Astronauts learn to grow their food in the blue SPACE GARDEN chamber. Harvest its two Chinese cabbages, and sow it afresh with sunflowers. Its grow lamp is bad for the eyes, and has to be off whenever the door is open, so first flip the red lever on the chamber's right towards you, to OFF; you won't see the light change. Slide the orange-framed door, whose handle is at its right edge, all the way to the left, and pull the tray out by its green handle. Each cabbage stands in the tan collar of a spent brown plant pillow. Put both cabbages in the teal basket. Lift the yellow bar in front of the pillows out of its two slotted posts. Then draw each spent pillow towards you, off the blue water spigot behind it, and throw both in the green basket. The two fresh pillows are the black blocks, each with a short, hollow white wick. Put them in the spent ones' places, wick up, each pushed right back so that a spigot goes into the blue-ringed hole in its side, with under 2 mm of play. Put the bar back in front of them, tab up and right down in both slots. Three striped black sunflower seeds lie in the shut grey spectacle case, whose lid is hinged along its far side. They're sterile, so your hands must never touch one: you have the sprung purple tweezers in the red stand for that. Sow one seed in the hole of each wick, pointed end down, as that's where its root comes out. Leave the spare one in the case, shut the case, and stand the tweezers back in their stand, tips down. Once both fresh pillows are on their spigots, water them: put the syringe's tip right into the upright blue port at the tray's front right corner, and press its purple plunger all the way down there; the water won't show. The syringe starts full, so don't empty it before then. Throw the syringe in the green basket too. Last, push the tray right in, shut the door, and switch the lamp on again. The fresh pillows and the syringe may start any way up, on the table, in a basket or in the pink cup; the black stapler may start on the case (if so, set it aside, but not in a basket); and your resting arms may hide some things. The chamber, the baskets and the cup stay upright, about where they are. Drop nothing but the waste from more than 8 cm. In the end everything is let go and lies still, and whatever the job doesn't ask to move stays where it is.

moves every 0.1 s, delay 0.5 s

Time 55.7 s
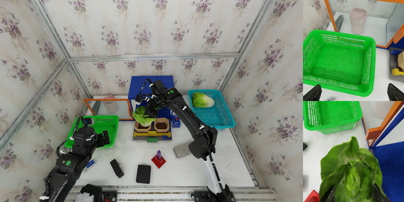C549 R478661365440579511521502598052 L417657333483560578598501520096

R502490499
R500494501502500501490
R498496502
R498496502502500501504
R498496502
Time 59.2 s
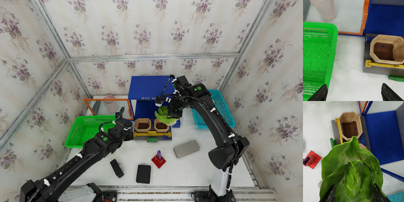C549 R513650357460589521522487597052 L449670343493575566600502509078

R539509505502502486500 L529513505493502500500
R540510506501502484500 L531513505493502499500
R547513507500503482500 L538514508492503499500
R540512505499503485500 L529514504493502500500
R540514505497503484500 L529515503492502500500
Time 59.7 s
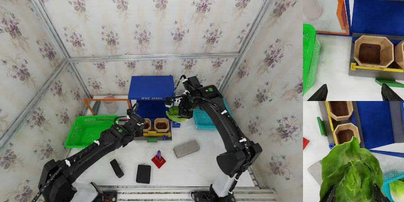C549 R528650358472591529523477595052 L462674349495578562600502506078

R541515507495503483500 L531515504491502500500
R546519509494503481500 L538517507491503500500
R538518507493503484500 L528517502492503501500
R537523510491502484500 L518524497492502502500
R537525512490502483500 L511527495493501502500
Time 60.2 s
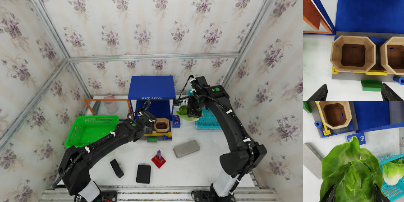C549 R542653361487593533522470593051 L475678353498582558600501502078

R543527515489503482500 L512531498495501501500
R536524510490503485500 L511526498496501501500
R536524509490502485500 L508518497497501501500
R536524510489501484500 L504513496
R541527514488501482500 L502510495
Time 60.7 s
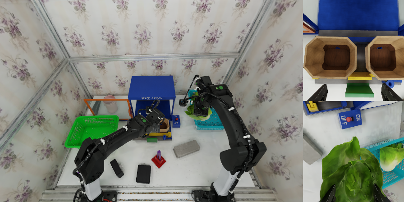C549 R555656364502595531521469593051 L485683356500585552600500499078

R535525511488502485500 L502511495497500501500
R535529508488501485500 L501511495497500502500
R535530508489501485500 L501511495497500502500
R536531509490501485500 L501510495497500502500
R530541509491501487500 L500507496
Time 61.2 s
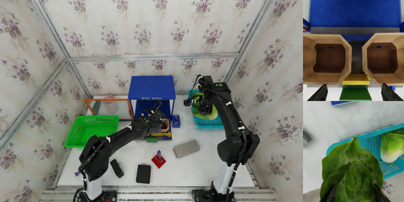C549 R567662370516595525519472594051 L488688357501586551600500498078

R522550506492500490500 L499503497
R514544502493500492500 L498501498
R509539502495500494500 L498500498
R509532504498500495500
R508533501497500495500
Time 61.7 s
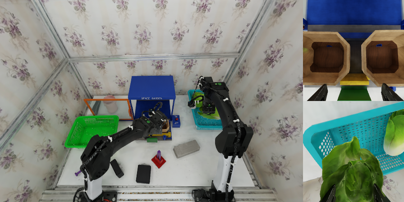C549 R579669375529594518518476595051 L489690356501587550600500498078

R508530499497501495500
R508518500498501495500
R508511499498501496500
R508506498497501496540
R508507495496501496540
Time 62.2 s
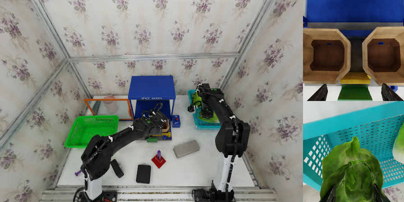C549 R581684376533593514516480597051 L488690356500587548600501498078

R507507493495501496527
R507507493495501496506
R506507493495501497500
R505508493495500498500
R503508494495500499500
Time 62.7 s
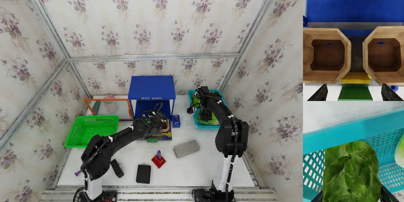C549 R581688378533593516516478596079 L488691356500588548600501498078

R501508495496500499500
R499493497
R499480499
R498476501
R498472502
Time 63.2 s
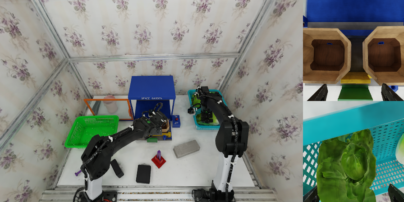C549 R583688377536592515516478596095 L488691356500588548600501498078

R498476500
R498478499
R498481499
R498485499
R498488499
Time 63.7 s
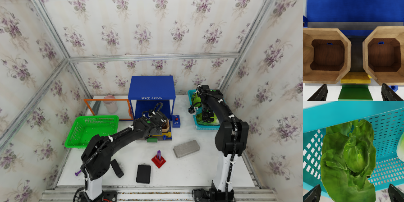C549 R584684376537592513516480597095 L488691356500588548600501498078

R497489500
R497489500
R498488502
R498489501
R498492502
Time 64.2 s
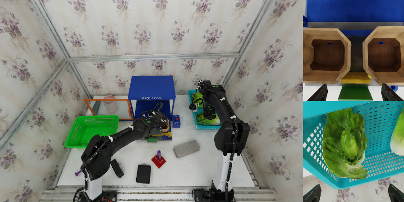C549 R584676377537592513516480597095 L488691356500588548600501498078

R497495501
R497497502
R497498503
R498497503
R498497504
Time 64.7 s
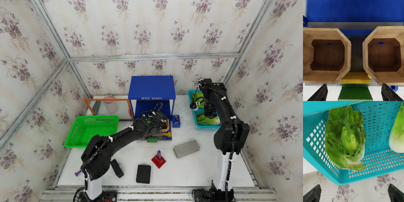C549 R584673376537592512516481597095 L488691356500588548600501498078

R498497503
R498498502
hold
hold
L502512498
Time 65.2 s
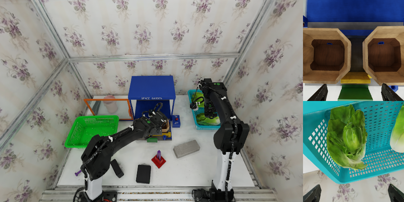C549 R584673376537592511516482597095 L488691356500588548600501498078

L503524495
L503521496
L504512499
L501517500
L500523500
L500529500
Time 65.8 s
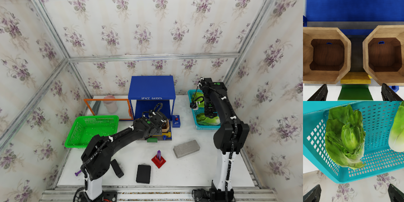C549 R584672376537592512516481597095 L488692355500588548600501498078

L500534500
L500533499497500502500
L499533497495500503500
L499525498496500503500
L501512501
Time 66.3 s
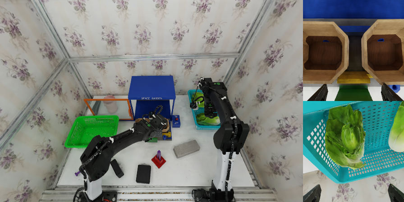C549 R584672376537592512516481597095 L489694354501586550600499498078

L502508502
L501508501
L500508500499500501470
L500507500499500501470
L500505500499500500484
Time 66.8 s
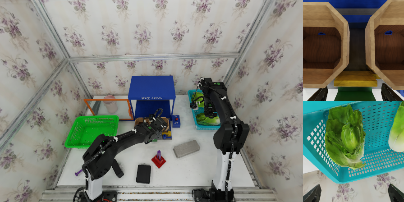C549 R584672376537592512516481597095 L489700354500587549600501498078

L500504500499500500493
L500504500499500500493
L500504499499500500493
L500496499
L500489499
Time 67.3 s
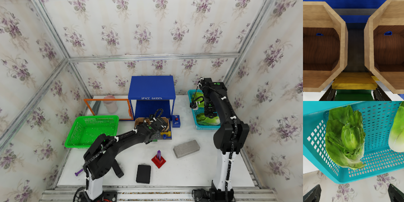C549 R584672376537592512516481597095 L489701354500587550600501498055

L500481498
L500474498
L500467495
L500463492
L499460484
L500455476
L500458477
L500462481
L499469487
